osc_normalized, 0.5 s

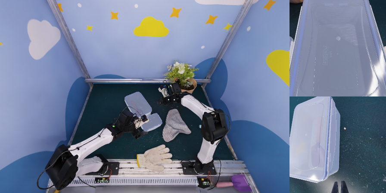R 423 -68 142, 33 59 -74, 48 -78 -41, 0. L 222 48 135, 32 -71 -63, -93 -37 -4, 84. Camera -124 52 876, 64 -1 -77, 0 -100 1

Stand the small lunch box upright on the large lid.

[0.000, 0.000, 0.000, 0.000, 0.000, 0.000, 1.00, 0.367, 0.140, 0.078, 0.002, 0.015, 0.067, 0.08]
